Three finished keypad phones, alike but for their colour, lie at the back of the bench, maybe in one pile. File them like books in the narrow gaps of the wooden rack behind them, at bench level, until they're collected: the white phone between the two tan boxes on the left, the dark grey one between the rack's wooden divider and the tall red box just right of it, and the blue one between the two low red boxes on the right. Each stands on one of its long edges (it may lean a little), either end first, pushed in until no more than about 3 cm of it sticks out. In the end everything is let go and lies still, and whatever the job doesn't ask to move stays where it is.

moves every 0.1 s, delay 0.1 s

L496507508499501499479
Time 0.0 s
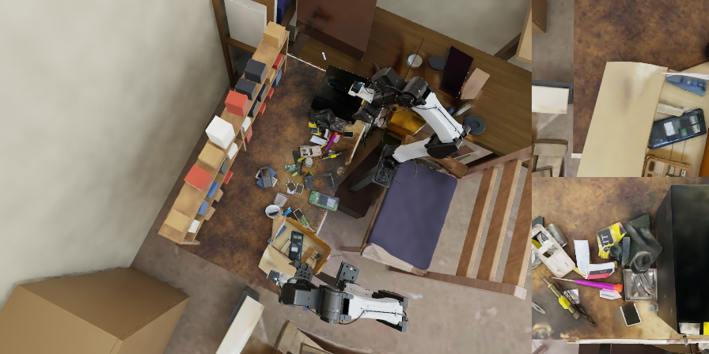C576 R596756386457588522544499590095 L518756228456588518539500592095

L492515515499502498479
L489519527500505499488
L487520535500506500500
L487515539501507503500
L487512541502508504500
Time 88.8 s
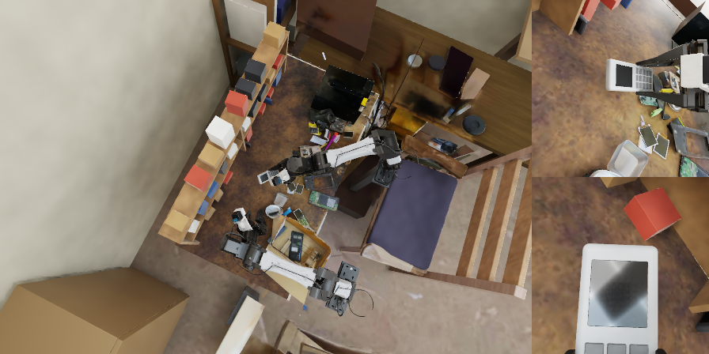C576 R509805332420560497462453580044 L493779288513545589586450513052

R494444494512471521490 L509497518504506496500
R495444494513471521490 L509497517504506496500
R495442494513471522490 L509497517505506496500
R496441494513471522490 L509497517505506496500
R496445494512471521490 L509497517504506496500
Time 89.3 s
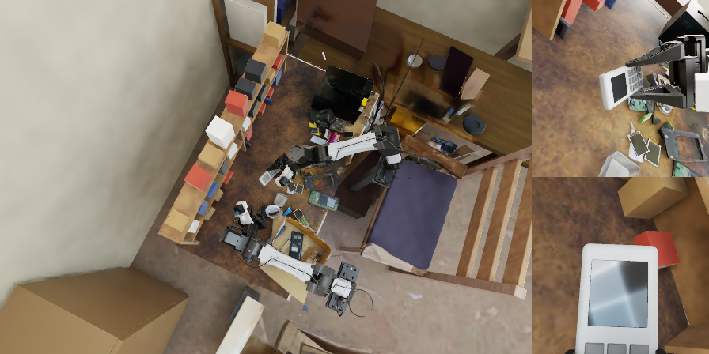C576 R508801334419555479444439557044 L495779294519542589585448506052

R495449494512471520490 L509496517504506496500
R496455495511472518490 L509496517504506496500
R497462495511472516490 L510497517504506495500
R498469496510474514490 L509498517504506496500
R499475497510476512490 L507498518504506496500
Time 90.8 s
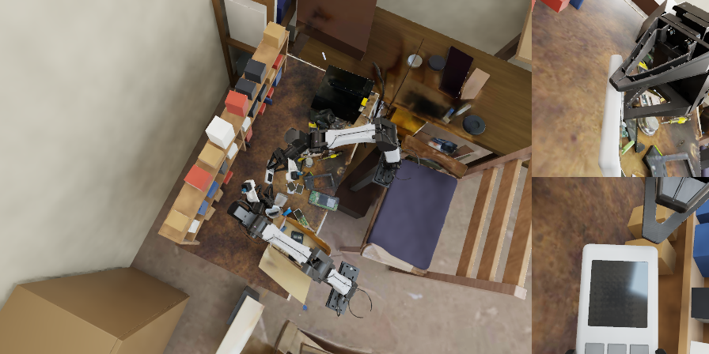C576 R506793336428550452440420508044 L503785316530536588582443495052

R495475499499497508490 L500510512
R495475499499498508490 L500510508
R495475499498498508490 L499507505
R495476499498498508490 L499504504500500500500
R495475499498498508490 L500501504
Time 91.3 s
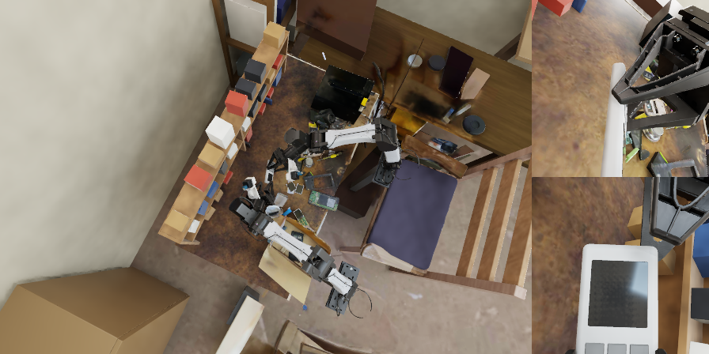C576 R506793336428550452440420507044 L504785319529537588583445495052

R495475499498498508490 L500500505
R495475499498498508490 L500500504
R495475499498498508490 L500500504
R495475499498498508490 L500500504
R495476499499498507490 L500500504
R495479499499499506490 L500500504
R497482499500499505490 L499500504
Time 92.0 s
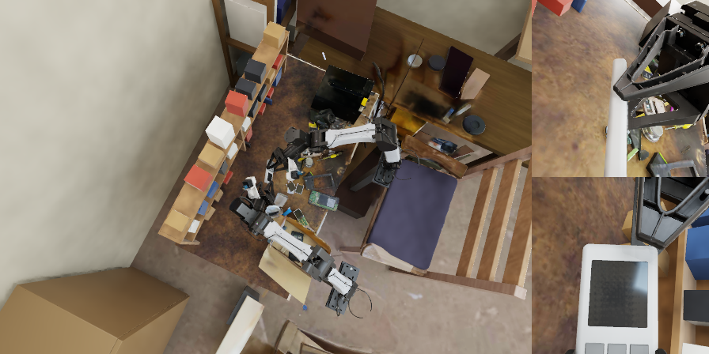C576 R505791336427547451442419507044 L504785319529537588583445495052

R499487499500499504490 L499500504
R499489499 L499500503
R499489500 L499500503
R499490500 L499500503
R499490500 L499500503
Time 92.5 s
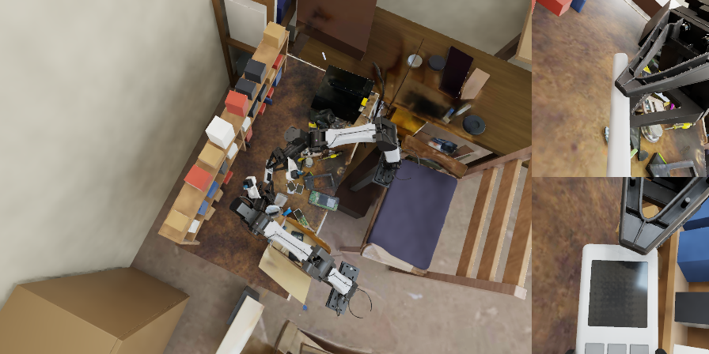C576 R504790336427546450444418507044 L504785319530537588583445495052

R499490500 L499501503
R499490500 L498500502
R499490500 L498500502
R499490500 L498500502
R500491500 L498501502
R500492500 L498501502
R501494500 L498501502
R501494500 L498501502
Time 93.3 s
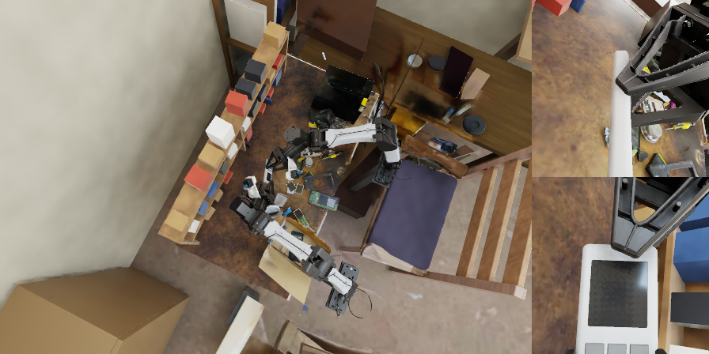C576 R504789336426545450445417507044 L504785319530537588583445495052

R501494500 L498500502
R501494500 L498500501
R501494500
R501494500
R501494500
R501494500
R501494500
R501495500
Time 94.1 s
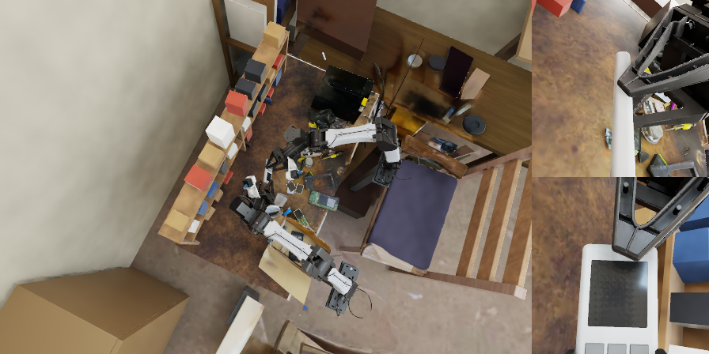C576 R504789336426545450445417507044 L504785320529536588583445495052

R501496500
hold
hold
hold
hold
L501500500500500500460
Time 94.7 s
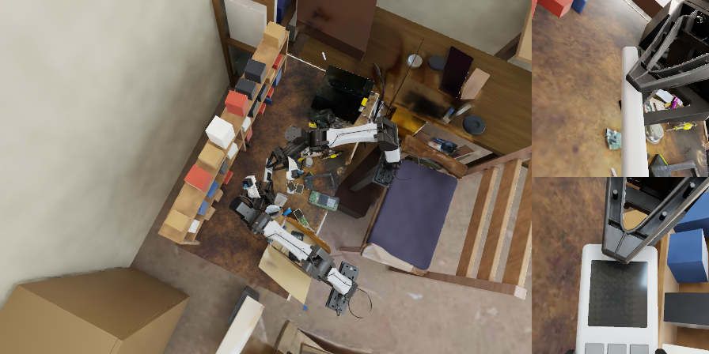C576 R504787336426544450446416507044 L504785320529537588583445495052

L501500500500500500460
L500500500500500500466
L498502499499499501486
R500501498 L498502499499499501489
R500501498 L498502499499499500489
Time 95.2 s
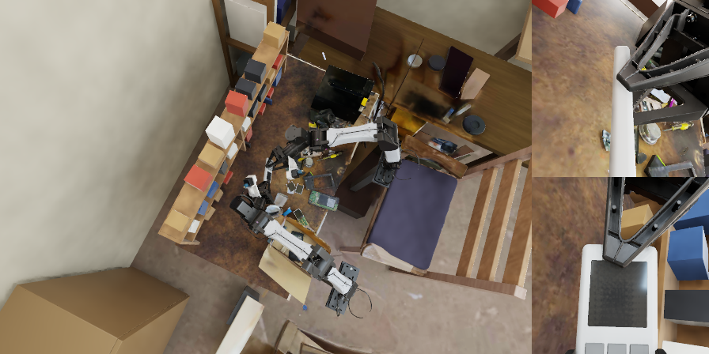C576 R504787336425544451446416507044 L505785320531536588583445494012

L497502499499499500489
R500501498 L497502499
R500501498 L498502499
R501501498 L498502498
L498502498
L498502498
L498502499
L498502499
L498502498
L498502498
L498502498
L498502499
L498502499
L498502499
R500501500499500499532 L498502498
R500501500499500499532 L498502498
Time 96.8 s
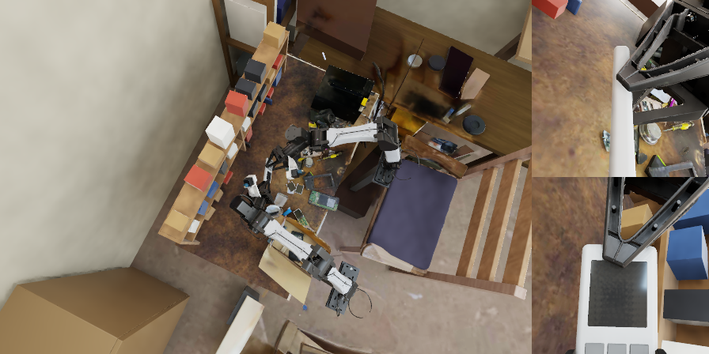C576 R504787336425544450446416507045 L505784321531536588583445493012

R500501500500500499528 L499502499
R500502502
R499503503 L501498499
R499503504 L501497499
R499503504501503499500 L501497499
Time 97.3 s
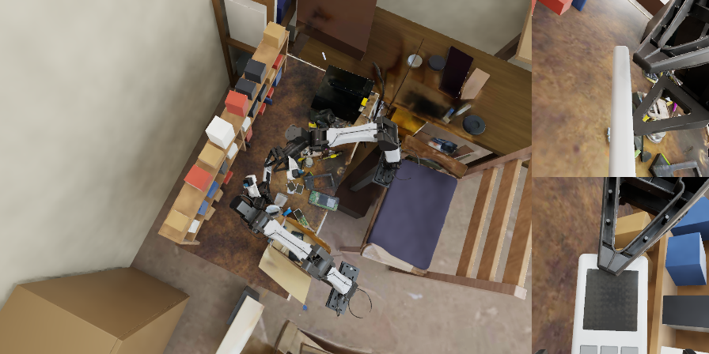C576 R504787335426543448446416507074 L504786320529538588584445495012

R508499507500502498500 L497492496501498500490
R517496511 L493486494501496501490
R525490518498504498500 L489485492501493503490
R528487527497508498500 L486484490501490506490
R521492526497508497500 L488483489501490507490
R516498530494513496500 L483479485501486511490
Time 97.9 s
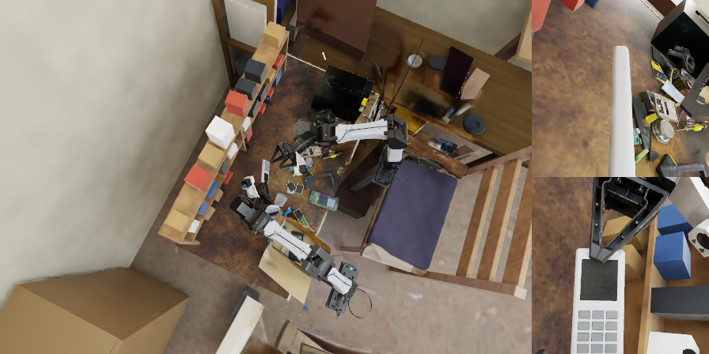C576 R512779339424540449449415509074 L502789320524541588583445503012

R513504534490518494500 L477476483502482515490
R513510539486523492500 L472478479501477518490
R510507544484527493500 L468479477500474519490
R509505545484529493500 L466481475500473519490
R509506545483529493500 L466482474499472518490
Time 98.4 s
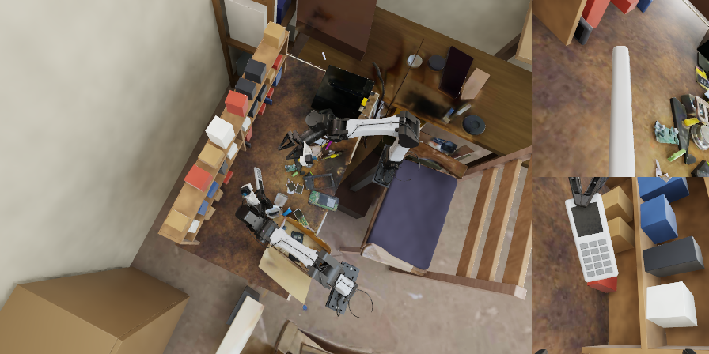C576 R519777350417536458449419530074 L496792313500549587586455525012

R511508546483529492500 L470482476499473518490
R513510547482530491500 L473482479499473518490
R515513548482530490500 L474481479499474518490
R516514547482529490500 L473480478500473518490
R517515546482529490500 L472479477500473519490
